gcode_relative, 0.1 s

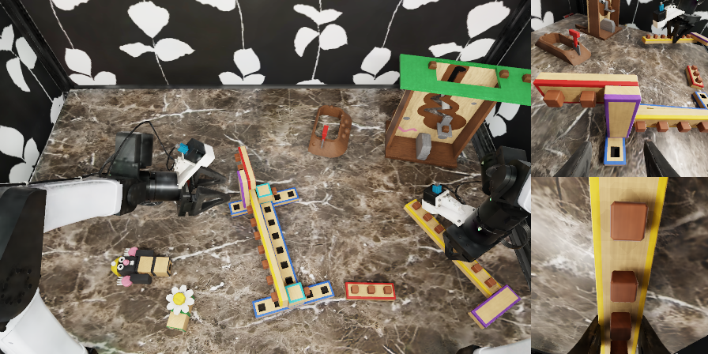R 243 -372 47, -5 1 -100, 51 -86 -3, 31. L 356 102 97, 18 -91 -37, -96 -25 15, 48. Camera 1 5 712, 53 1 -85, 0 -100 -1

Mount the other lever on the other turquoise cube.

T1 G91 G1 X1.5 Y2.7 Z-0.5 A-0.1 B-0.3 C-2.8 S0.0
T2 G91 G1 X0.0 Y0.0 Z0.0 A0.0 B0.0 C0.0 S49.4
